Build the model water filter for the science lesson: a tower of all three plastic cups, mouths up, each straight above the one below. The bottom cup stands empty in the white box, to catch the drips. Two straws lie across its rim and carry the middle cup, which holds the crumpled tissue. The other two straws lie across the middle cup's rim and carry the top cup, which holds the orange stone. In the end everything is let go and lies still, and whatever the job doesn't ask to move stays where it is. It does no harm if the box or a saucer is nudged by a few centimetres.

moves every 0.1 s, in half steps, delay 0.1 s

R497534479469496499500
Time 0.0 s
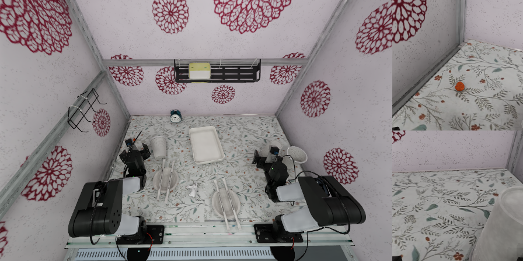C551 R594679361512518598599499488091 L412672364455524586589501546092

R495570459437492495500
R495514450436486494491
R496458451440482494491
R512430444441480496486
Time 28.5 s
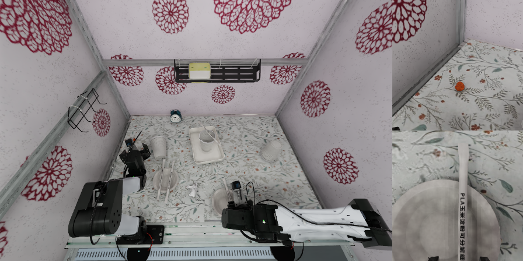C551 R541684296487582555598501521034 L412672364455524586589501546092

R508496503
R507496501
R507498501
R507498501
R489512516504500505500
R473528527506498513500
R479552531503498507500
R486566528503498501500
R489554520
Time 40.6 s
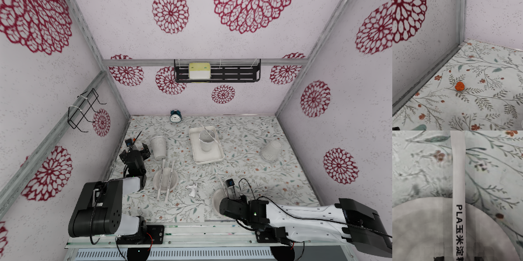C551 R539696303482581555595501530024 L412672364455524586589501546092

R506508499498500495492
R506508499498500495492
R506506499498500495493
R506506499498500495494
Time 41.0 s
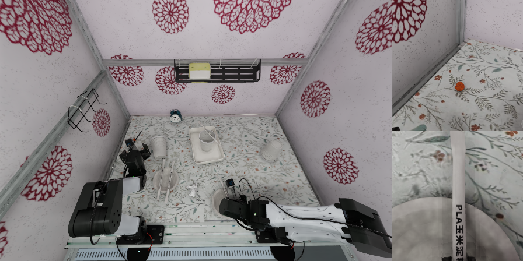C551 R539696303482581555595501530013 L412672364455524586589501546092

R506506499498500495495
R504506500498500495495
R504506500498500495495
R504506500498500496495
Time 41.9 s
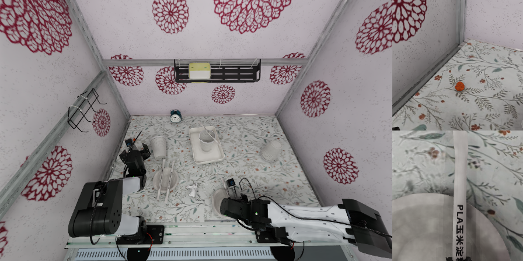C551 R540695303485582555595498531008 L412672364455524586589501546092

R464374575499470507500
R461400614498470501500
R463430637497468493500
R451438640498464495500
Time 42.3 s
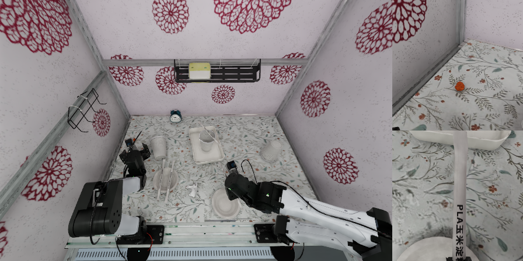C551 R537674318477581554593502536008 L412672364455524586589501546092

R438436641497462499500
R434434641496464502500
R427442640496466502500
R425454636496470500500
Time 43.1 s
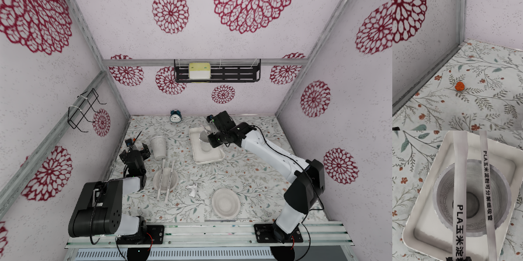C551 R518657369469581550585500552008 L412672364455524586589501546092

R458546563498490501500
R472566536495492498500
R487558515495494498500
R490544511497496499500
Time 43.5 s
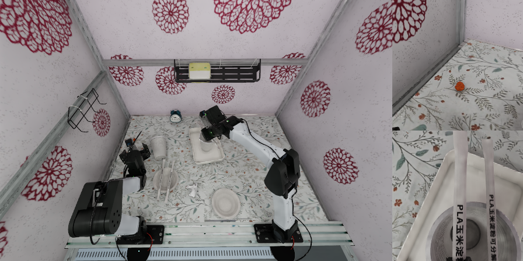C551 R512663379469582549584500555008 L412672364455524586589501546092

R492530508
R491520509
R491518509
R490518507
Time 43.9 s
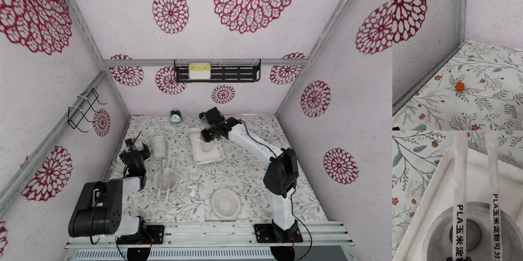C551 R512666379469582548583499555008 L412672364455524586589501546092

R492518506
R492518506
R492518506
R492518506
R492518506
R492518506
R492518506
R492518506
R492518506
R492518506
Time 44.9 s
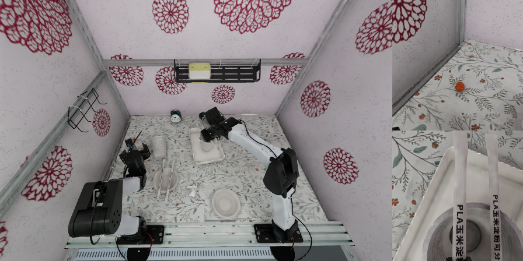C551 R511666379469582548583499555008 L412672364455524586589501546092

R494516505
R495510502
hold
hold
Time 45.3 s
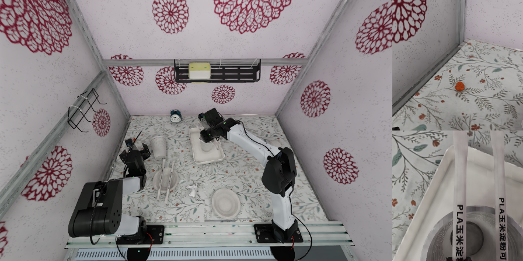C551 R511668380469583547583499556008 L412672364455524586589501546092

hold
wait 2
R503508501
R503514503499498503500
R503518503
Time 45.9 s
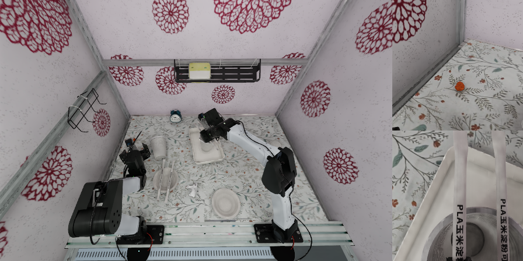C551 R510669380468582547583500556008 L412672364455524586589501546092

R503512503498500501500
hold
R496498502
R496498502501500502514
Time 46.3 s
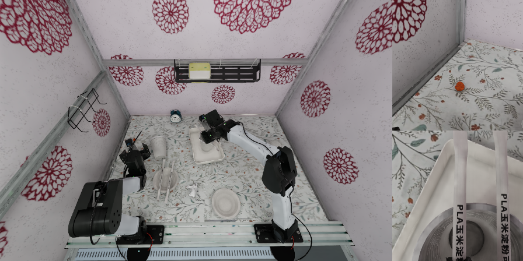C551 R511672380468583546583501556008 L412672364455524586589501546092

R496498502501500502514
R498498501501500502510
hold
hold
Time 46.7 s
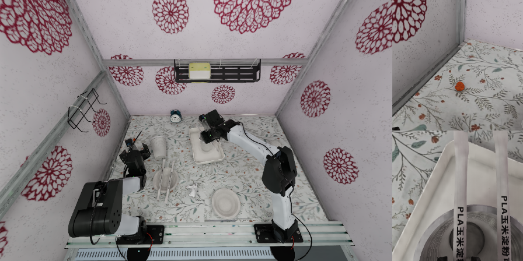C551 R511671380468583546583501556021 L412672364455524586589501546092

hold
R511474484497500497500 L510530487475500494500
R524452470494502496500 L520560476452500486500
R526402460499512503500 L541546473438506479500
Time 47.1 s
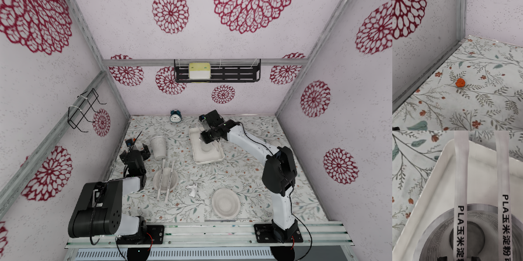C551 R512672380468584545583501556021 L412674363456529585589503546092

R523348459509524511500 L557524475435510477500
R507366413510536517506 L567508473427512473500
R494410369504544518506 L574512465419512470500
R483478324491546515509 L575520453409512468500
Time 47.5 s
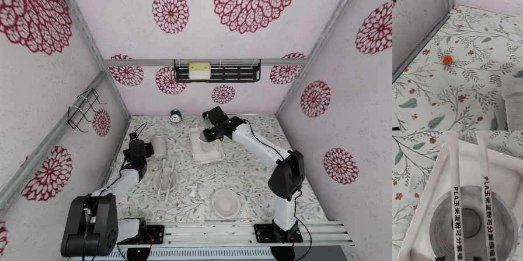C551 R514661372470583548587504548025 L420671364464552577592504540092

R477518322486550513506 L575524442403512469500
R488532335486556513508 L573528439401512470500
R497524341488562512506 L574522436402512471500
R497510346493562514509 L570514447413510473500
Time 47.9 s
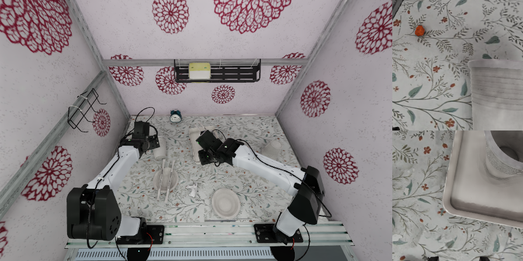C551 R509666344475586544593509536034 L430667365477577559595503532092

R495504347494560516506 L566506457423510475500
R494510358495554513507 L553520476438508479500
R492518370497550512505 L543534494451508484500
R484526400499542512506 L524556494463504490500
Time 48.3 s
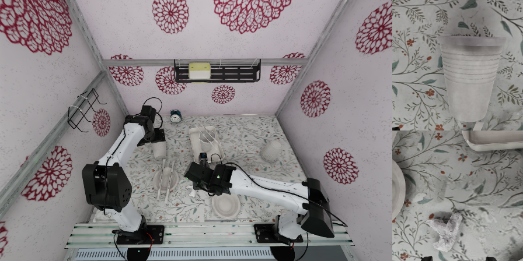C551 R503672314479588542598516514045 L441665368491594532597500525092

R477534423499534513500 L510566493473502493500
R485548467499526507500 L504552489482500495500
R495558498499522503500 L501538493490500498500
R500544515503516501500 L503528492491500500500
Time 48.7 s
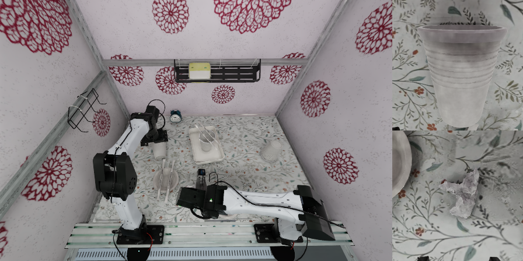C551 R498677301479589541598522503049 L443671369495597522597500524092

R499528518505510502500 L502524490491500500500
R498508514505508502500 L500520489491500500500
R500500511504506500500 L499518487491500500500
R504496509504506498500 L501520487491500500500
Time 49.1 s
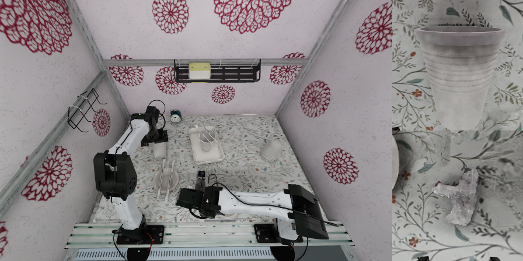C551 R497684302480589541597523499049 L443672370495597523597499524092

R507494510504506498500 L501518487491500500500
R508494508504506498500 L500520485489500500500
R508494508504504498500 L500518485489500500500
R507494506504504498500 L500518485489500500500
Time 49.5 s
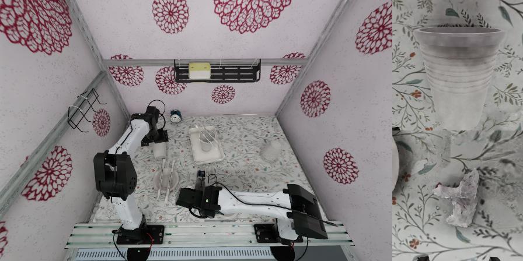C551 R497684302480589541597523498049 L443673370495597523597499524092

R509494505504504498500 L500518485489500500500
R509494505505504498500 L500518485489500500500
R509494505505504496500 L500518485489500500500
R511496506505504496500 L500516485489500500500
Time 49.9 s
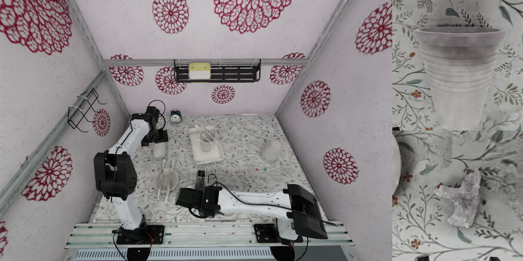C551 R497684302479589541597524498049 L443673370495597523597499524092

R511496506505504496500 L501512487492500501500
R511496504505504496500 L500508491
R511496506505504496500 L499504494
R511496504505504496500 L498504495
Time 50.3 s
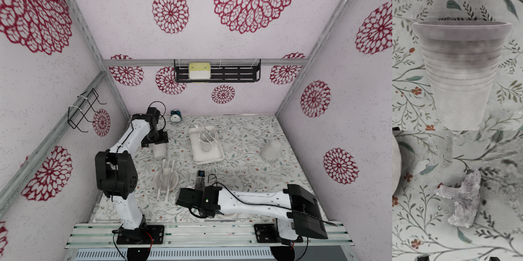C551 R497684302479589541597524498049 L443674369495598520597500524092

R511494506505504496500 L498504495
R511496506505504496500 L499504494
R511496504505504496500 L499504494
R511496506505504496500 L499504494
R511496506505504496500 L499504494
R511496504505504496500 L499502494
R511496506505504496500 L500502496
R511496506505504496500
R511496506505504496500
R511496504505504496500
R502506519508506499500 L496516521507496497500
R492516532512508503500 L494530544514492496500
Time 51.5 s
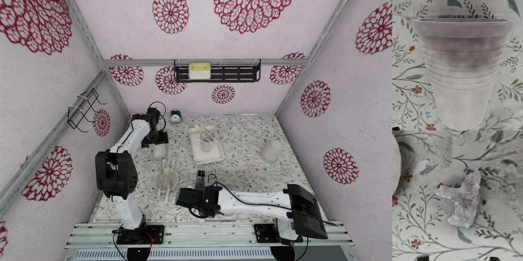C551 R497684302479589541597524498049 L443675368495598519597500524092

R491544539510508502500 L491564552512492497500
R492566541506506499500 L489590553508492499500
R495568537503506497500 L487592541504496498500
R495560533 L489580534503500501500
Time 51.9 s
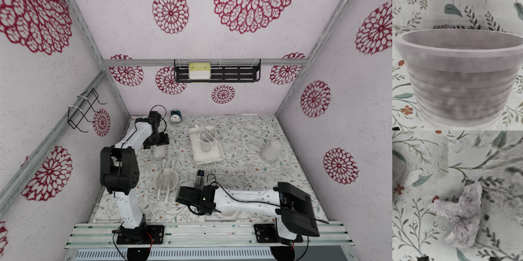C551 R496692307480588543597524495049 L442686372495598519597500526092

R495540524504500498500 L492548530
R498526516 L494526525507500501500
R497512508 L496510519506500499500
R500504504 L496504515
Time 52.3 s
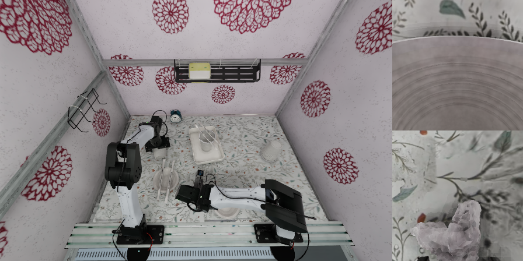C551 R495699310481588544597524493049 L442695374495598518596500526092

R503502503 L496502511
R505502502 L496502511
R507504501500500496495 L495500509504502500495
R507504501500500496495 L495500509504502500495
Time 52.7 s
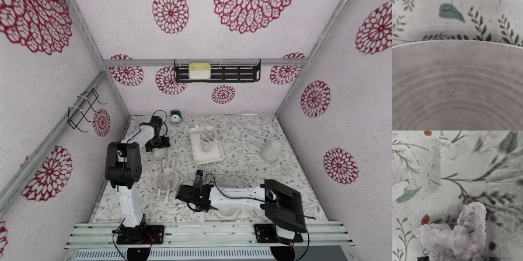C551 R495699311480588544597525494048 L441695375495598519596500527091

R507504501499500494492 L495500509504500500492
R507504501499500494492 L495500509503500501492
R507504501500500496492 L497500508503500501492
R507500501500500496492 L497498508503500501495
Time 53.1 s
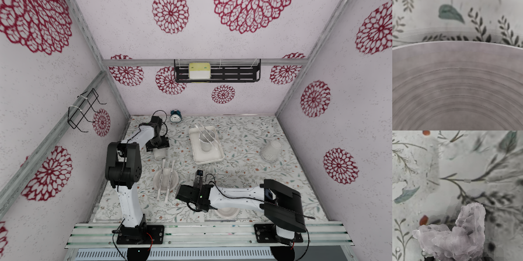C551 R495699311481588544597524494038 L441696375495598519596500526085

R507500501500500496492 L497498508504500498495
R507500501500500496492 L497498508502500499506
R504500500500500496492 L497498508
R505500502500500496492 L497498508
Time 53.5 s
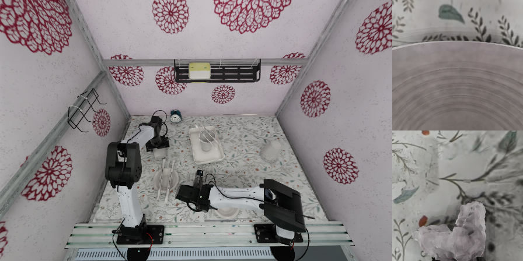C551 R495700311481588544597524494027 L441696375495598519596500526084

R507500501500500496492 L495498509
R506500499500500496492 L497498508
R504500500500500496492 L497498508
R504500500500500496492 L497498508
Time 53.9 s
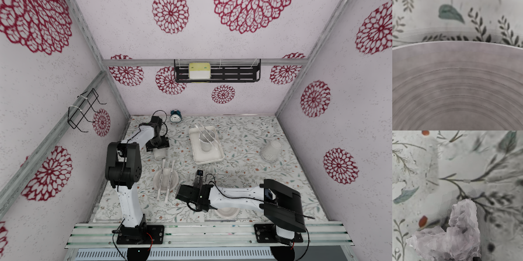C551 R495700311481588544597524494022 L441696375495598519596500526084

R504500500500500496495 L497498508
R504498500500500496506 L497498508
R519476494499498492500 L496470500503502501500
R531454486494498487500 L494442492
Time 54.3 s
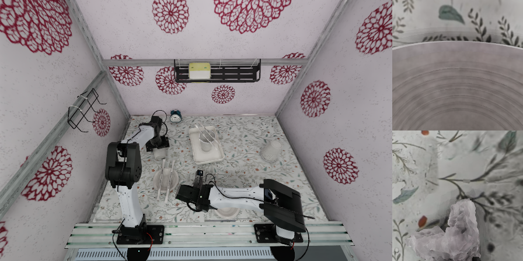C551 R495700311481588544597524494021 L441696375495598519596500526084

R529412476486496498500 L505400491518514505500
R521372469478494510500 L515362495535524511500
R516338482464498533500 L538356461557542514500
R518328496451500546500 L554370425567556518500
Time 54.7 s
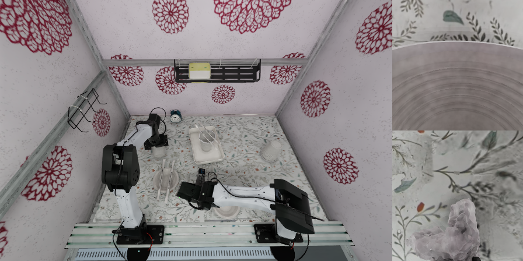C551 R498690308481591537597523493021 L441686374495597525598499521084

R528336505440502551500 L567402396571564521500
R529346500434500553500 L567414404575568521500
R525350491431500557500 L569414428581568521500
R521346488430500560500 L572408441583568520500
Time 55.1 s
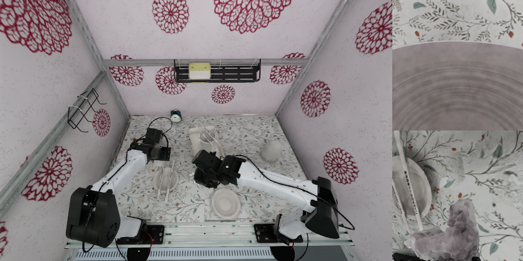C551 R501666315457589516586545476021 L451675352502586551599505489084

R518350492434500558500 L582400459587568518500
R516354493436500557500 L588396467589568517500
R513366490443498554500 L595400477587568514500
R509376491448498550500 L601404481586568512500
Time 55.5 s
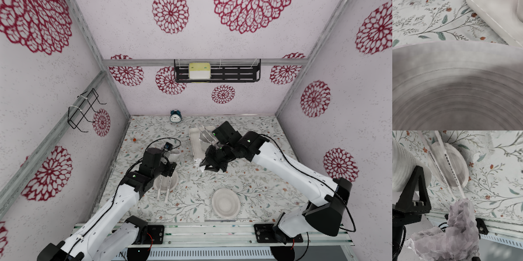C551 R505648321437577498571557459021 L462667342517567572590519461084

R498402501456498544500 L597412487579564511500
R492422512464500538500 L594416489574560509500
R481462506473498527500 L580430493563552509500
R470492500478496519500 L571446492554546509500
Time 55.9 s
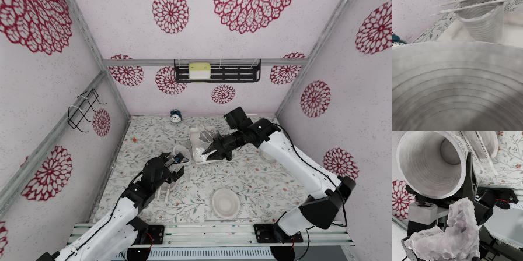C551 R507633325421560487556562445021 L475662338539545580571541443084

R470504496486494513500 L556462493543538507500
R476512495491496509500 L546474490533532505500
R483506492494496507500 L531476491525524502500
R489496490496496506500 L525478491520518500500
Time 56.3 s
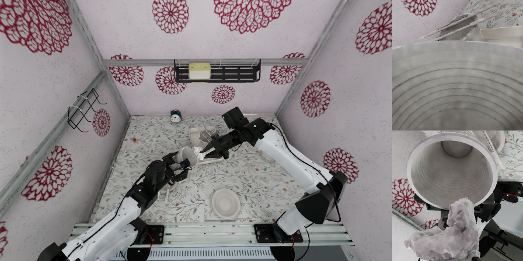C551 R504635328418555483552559439021 L483661338551536578555555438084

R488488488499496507500 L518478492516512497500
R490488487499496507500 L515478493515508495500
R490488487498494505500 L512476492513508494500
R492490486498494505500 L513474494513506494500
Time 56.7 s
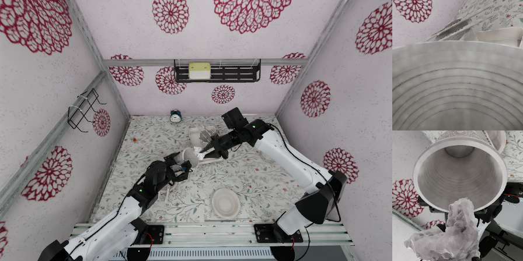C551 R504635328418555484552559438021 L485661337554536576552558437084

R492488486498494505500 L511474495513506494500
R491488484498494505500 L509474496512506492500
R493488484498494505500 L509472496512504492500
R493488484498494505500 L509472496512504492500
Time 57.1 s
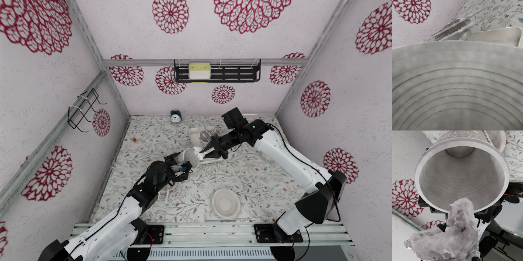C551 R504635328418555484552559438021 L485661337554536576551558436084

R491488484498494505500 L509472496512504492500
R492488486498494505500 L509472496512504492500
R493488485498494505500 L509472496512504492500
R493488484498494505500 L509472496512504492500
R493488484498494505500 L509472496512504492500
R493488485500494504500 L509472496512504492500
R493488485498494505500 L507476497510504493500
R493488485498494505500 L505480496508502494500
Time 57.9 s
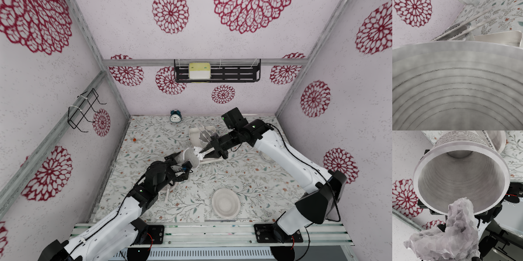C551 R504635328418555483552559438021 L485661337555534576551559437084

R493488485498494505500 L503488497505502498500
R493488485500494504500 L501494497
R493488485500494504500 L499496498
R493488485500496504500 L499496498
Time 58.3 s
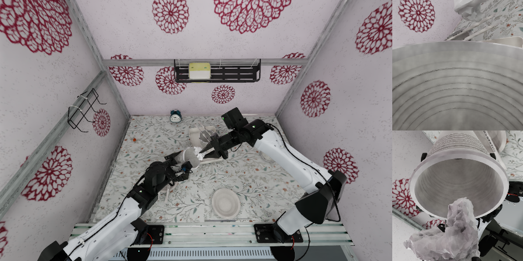C551 R504635328418554483552559438021 L486659337556531577551560438084

R494490487500496504500 L499496498
R494490487 L499496498
R495490489 L499496498
R495490489 L499496498
R495490489 L499496498
R495490489
R495490489
R495490489
